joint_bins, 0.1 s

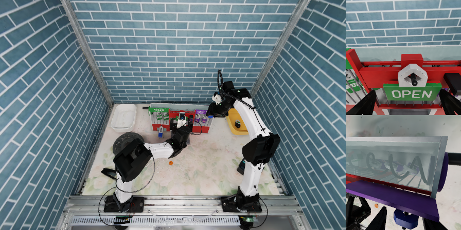R joints 10 115 123 -78 -16 13, 429 -177 235, 27 34 -90, 6 -94 -33, 49. L joints -49 110 62 37 -46 -7, 422 1 196, 99 -4 -13, -5 -100 -1, 90. Camera -126 60 893, 64 -1 -77, 0 -100 1

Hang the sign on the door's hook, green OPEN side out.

128 126 127 128 128 128 135 128 128 128 128 128 128 249
